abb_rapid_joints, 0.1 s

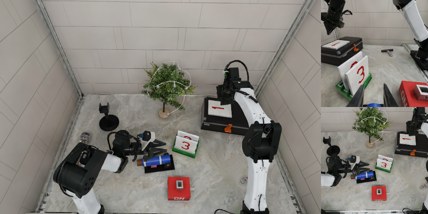R joints 3 129 126 -52 1 84, 574 -274 179, 56 0 -83, 82 16 55, 0. L joints -21 99 29 64 61 5, 274 33 170, 11 -99 -5, -99 -11 0, 30. Camera -129 54 922, 65 -1 -76, 0 -100 1
T_ROB_R: MoveAbsJ [3.3,129.5,125.8,-52.0,0.8,84.0], vmax, fine, tool0;
T_ROB_R: g_MoveTo 0.0;
T_ROB_L: MoveAbsJ [-21.1,99.0,29.4,64.4,61.5,4.7], vmax, fine, tool0;
T_ROB_L: g_MoveTo 30.1;

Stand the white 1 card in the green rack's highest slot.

T_ROB_R: MoveAbsJ [2.7,136.5,130.8,-48.0,6.0,99.5], vmax, fine, tool0;
T_ROB_L: g_MoveTo 31.1;
